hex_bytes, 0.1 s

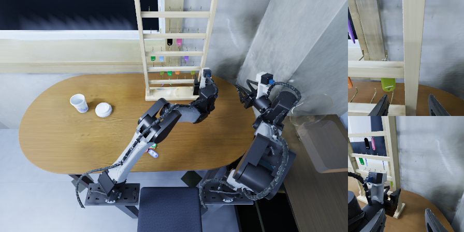R 293 570 535, -48 1 88, 88 2 48, 52. L 149 679 684, -9 0 100, 100 0 9, 52. Camera 835, 2 83 55, 100 -2 0

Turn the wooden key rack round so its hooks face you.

7FB8008008008008007357FD7FD8258078007F5741
